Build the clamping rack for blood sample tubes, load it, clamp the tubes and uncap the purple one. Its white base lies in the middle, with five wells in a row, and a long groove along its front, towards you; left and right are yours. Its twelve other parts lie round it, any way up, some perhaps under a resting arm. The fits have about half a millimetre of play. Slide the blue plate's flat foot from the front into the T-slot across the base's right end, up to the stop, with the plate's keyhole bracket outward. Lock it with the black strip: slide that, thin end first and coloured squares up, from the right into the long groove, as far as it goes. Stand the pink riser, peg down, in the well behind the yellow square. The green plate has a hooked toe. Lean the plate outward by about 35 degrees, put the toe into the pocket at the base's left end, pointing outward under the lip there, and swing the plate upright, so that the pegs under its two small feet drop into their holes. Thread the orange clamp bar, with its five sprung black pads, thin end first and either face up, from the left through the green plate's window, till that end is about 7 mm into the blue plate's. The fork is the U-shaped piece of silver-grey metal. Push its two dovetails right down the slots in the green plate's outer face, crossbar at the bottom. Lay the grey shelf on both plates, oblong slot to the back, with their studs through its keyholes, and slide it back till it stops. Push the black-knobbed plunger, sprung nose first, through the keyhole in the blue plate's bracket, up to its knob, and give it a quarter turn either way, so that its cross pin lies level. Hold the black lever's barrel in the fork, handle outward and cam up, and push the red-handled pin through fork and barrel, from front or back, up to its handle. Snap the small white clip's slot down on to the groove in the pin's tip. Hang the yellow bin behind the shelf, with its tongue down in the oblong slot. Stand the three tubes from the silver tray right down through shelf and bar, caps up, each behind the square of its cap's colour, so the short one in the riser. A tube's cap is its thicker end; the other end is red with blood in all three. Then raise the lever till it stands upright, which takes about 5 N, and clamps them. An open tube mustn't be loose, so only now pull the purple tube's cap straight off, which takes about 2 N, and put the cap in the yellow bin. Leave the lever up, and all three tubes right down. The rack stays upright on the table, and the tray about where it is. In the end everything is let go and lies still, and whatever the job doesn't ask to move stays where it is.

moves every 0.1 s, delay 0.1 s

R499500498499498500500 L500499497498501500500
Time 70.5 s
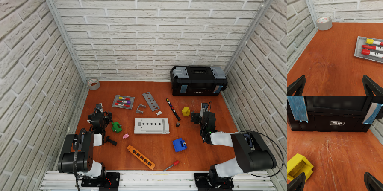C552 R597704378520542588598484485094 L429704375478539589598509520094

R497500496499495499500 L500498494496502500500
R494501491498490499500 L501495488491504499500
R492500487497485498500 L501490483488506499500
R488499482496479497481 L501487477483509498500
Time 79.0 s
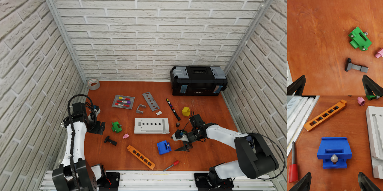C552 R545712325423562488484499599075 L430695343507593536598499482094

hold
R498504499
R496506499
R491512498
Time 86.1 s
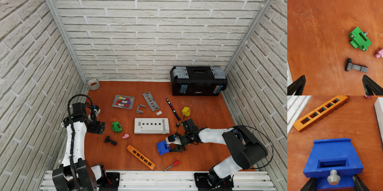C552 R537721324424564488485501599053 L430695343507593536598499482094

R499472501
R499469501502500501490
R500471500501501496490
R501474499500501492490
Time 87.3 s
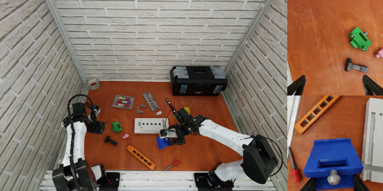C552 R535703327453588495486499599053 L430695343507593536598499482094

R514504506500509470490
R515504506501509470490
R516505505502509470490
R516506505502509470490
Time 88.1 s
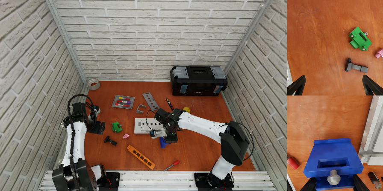C552 R537708331504600500495500600053 L430695343507593536598499482094

R511504506502505489490
R508504506501504491490
R507505505501503492490
R506505505500502494490
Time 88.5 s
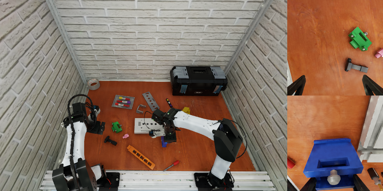C552 R539710333513599501498500600053 L430695343507593536598499482094

R506504506501502495490
R505502505500502496490
R505501504500502497490
R505500502500502498490
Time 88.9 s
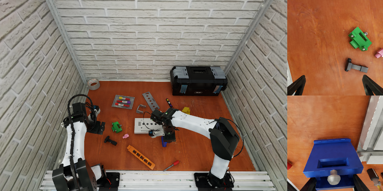C552 R539711334516599501499499600053 L430695343507593536598499482094

R506500501
R506500501
R506500501
R506500501
R506500501
R505500501
R505500500
R504500500
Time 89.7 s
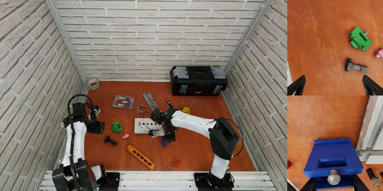C552 R539711335517599501499499600053 L430695343507593536598499482094

R503500499
R502500499
R502500499
R502500499
R502500499
R502500499
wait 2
R503499502502502499490
R504498505504504499490
R505498506505505499490
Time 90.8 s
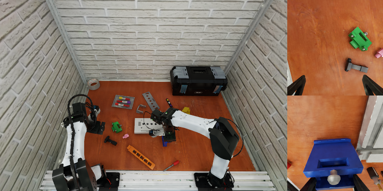C552 R540711335518598501500499600053 L430695343507593536598499482094

R504498505504504499490
R502498504503503500490
R501499502
R500499502
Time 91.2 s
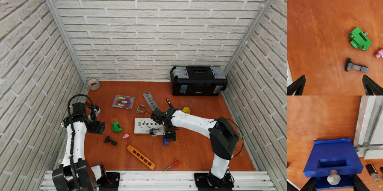C552 R541711336520598503503496600053 L430695343507593536598499482094

R500499501
hold
hold
hold
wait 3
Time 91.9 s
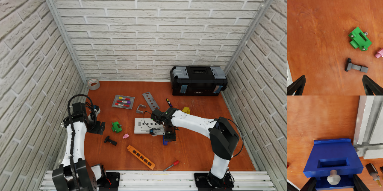C552 R541711336520598504504496600053 L430695343507593536598499482094

hold
R500497501
R500497501
R500498501
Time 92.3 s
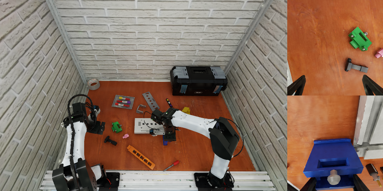C552 R541711336519598504504495600053 L430695343507593536598499482094

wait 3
R500499502
R500498505
R500498504
R499498504
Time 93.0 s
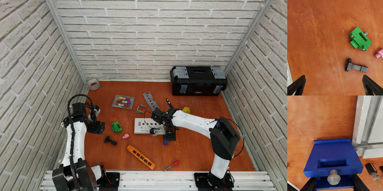C552 R541711337519598504505495600053 L430695343507593536598499482094

R498498502
R497498502
R497498502
R498498502
R497498502
R497498502
R497498502
R497498502
R497498502
R497498502
R498499501
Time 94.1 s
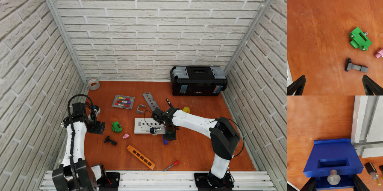C552 R541711337519598504506494600053 L430695343507593536598499482094

hold
hold
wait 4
R500502500
R500503500499499500490
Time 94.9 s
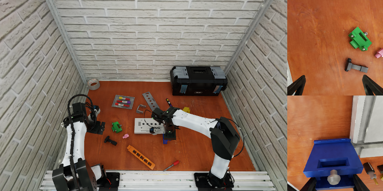C552 R541710338519598505505494600053 L430695343507593536598499482094

R500502500
R500502500
R500503499
R500503499
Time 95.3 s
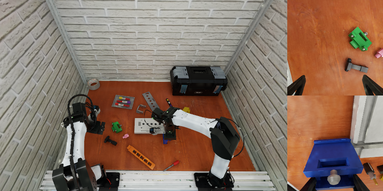C552 R541710338519598505504494600053 L430695343507593536598499482094

R500502499
R500502500
R500503499
R500502499
R500502499
R500503499
R500503499
R500503499
R500502500
R500503499
R500502499
R500503499
R500502499
R500502499
R500502500
R500502500
R500502499
R500502499
R500502500
R500502500
R500502499
R500503502
R500503504
R499503504
R499503503
R498503502
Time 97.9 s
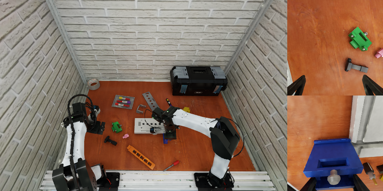C552 R541710338519598505504495600053 L430695343507593536598499482094

R498502501
R498502501
R498502501
R498502501
R498502501
R499502501
R499502501
hold
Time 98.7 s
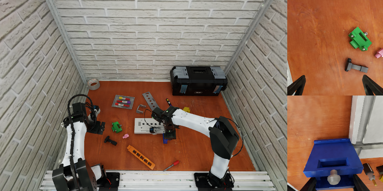C552 R541711338519598504504495600053 L430695343507593536598499482094

hold
hold
R499500502
R499500504
R499500503
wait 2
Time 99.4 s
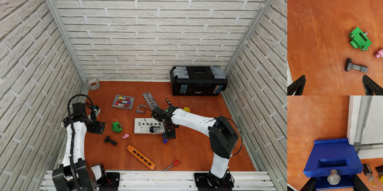C552 R540711339519598504504495600053 L430695343507593536598499482094

hold
R500500501
R500500502501499500490
R500500505
R500500507
R499500509502500500490
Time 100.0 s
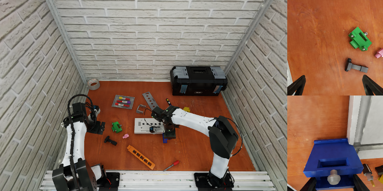C552 R540711340519598504503495600053 L430695343507593536598499482094

R499499509
R499499509503500500490
R499499510
R499499509
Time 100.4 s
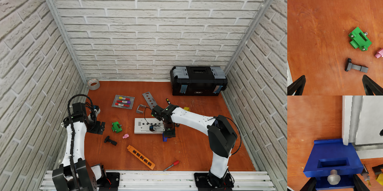C552 R540711342519598505504494600053 L430695343507593536598499482094

R499499508502501501490
R499499506
R499499504
R499499503
